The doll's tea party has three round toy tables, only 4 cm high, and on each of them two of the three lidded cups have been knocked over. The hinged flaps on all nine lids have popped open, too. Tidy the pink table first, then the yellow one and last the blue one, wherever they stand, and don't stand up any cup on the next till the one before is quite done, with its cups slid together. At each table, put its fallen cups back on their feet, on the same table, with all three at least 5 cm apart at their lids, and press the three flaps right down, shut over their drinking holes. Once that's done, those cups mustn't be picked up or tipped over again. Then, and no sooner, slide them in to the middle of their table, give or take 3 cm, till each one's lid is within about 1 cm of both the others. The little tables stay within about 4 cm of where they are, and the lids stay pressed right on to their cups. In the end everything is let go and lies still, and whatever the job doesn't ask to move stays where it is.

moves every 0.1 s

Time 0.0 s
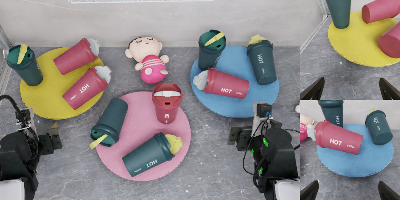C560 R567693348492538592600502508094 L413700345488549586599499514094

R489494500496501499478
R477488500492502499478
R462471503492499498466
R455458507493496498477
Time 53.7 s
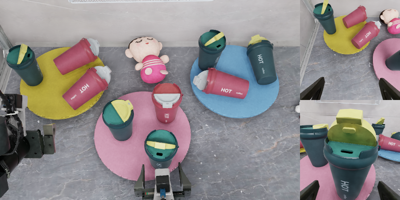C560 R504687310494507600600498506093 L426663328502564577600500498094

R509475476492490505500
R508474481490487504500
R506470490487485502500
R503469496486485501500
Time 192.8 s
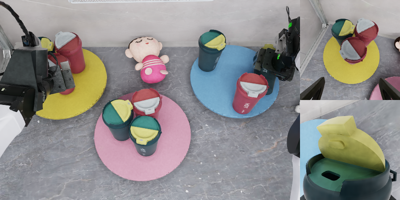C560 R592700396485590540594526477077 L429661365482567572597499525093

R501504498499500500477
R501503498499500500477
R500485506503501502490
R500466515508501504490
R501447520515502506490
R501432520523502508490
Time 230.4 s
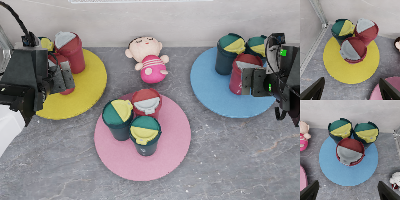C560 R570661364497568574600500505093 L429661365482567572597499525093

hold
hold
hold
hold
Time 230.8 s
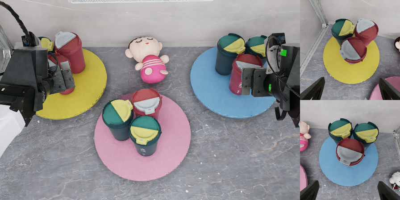C560 R570661364497568574600500505093 L429661365482567572597499525093

hold
hold
hold
hold
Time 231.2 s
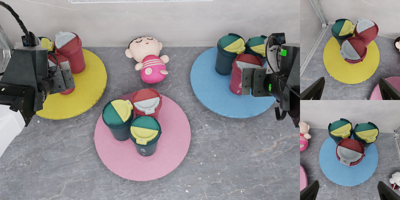C560 R570661364497567574600500505093 L429661365482567572597499525093

hold
hold
hold
hold
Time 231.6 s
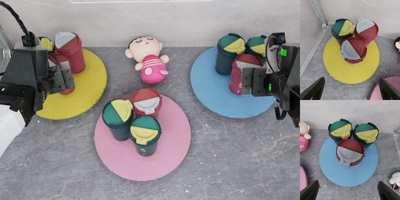C560 R570660364497567574600500505093 L429661365482567572597499525093

done
